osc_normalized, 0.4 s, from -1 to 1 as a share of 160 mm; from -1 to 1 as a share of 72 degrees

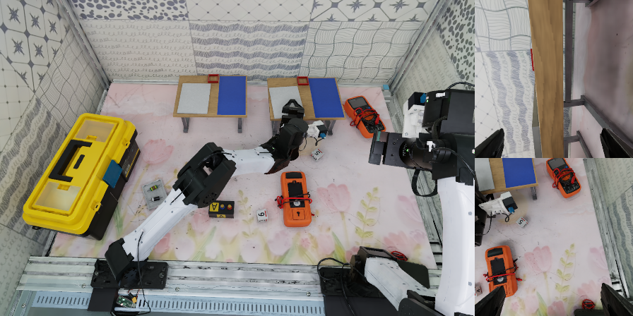R 227 -334 313, 56 -9 -82, -15 -99 1, 92. L 516 -149 101, 98 -11 -17, -17 2 -99, 91. Camera -143 -3 863, 53 3 -85, 3 -100 -2

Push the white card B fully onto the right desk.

[0.000, 0.000, 0.000, 0.000, 0.000, 0.000, -1.00, -0.132, 0.023, 0.020, 0.001, 0.000, 0.027, -1.00]
